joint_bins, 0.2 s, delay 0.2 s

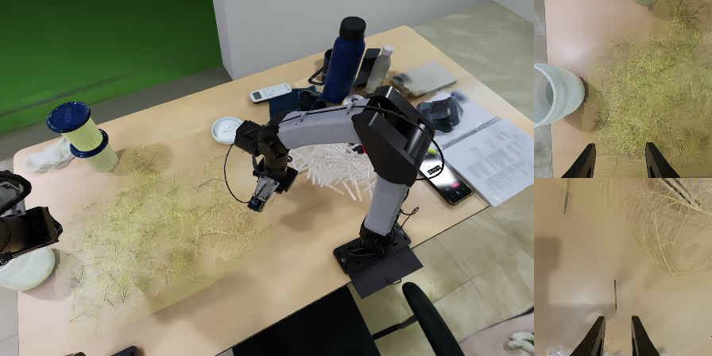R joints 33 100 62 -51 1 -93, 250 -190 34, 1 -1 -100, 81 58 1, 26. L joints -11 69 68 -65 -4 -10, 265 308 202, 41 -1 -91, -1 -100 1, 46. Camera -107 -8 742, 48 -21 -85, -42 -91 -1

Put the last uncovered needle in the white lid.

128 128 128 128 128 128 72 128 128 128 128 128 128 128
